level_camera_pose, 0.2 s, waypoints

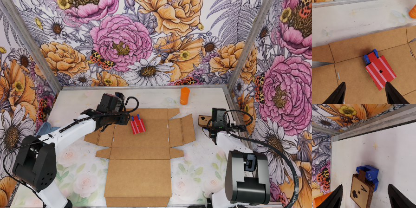R 330 792 505, 42 68 60, 5 64 -77, 70. L -169 756 541, 28 76 58, 95 -13 -29, 59. Camera 897, 0 77 63, 100 0 0
R583698376542568560505564423070 L458689385528576558595487471059

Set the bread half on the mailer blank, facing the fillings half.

R581696379522577559524555420070 L458689385528576558595487471060
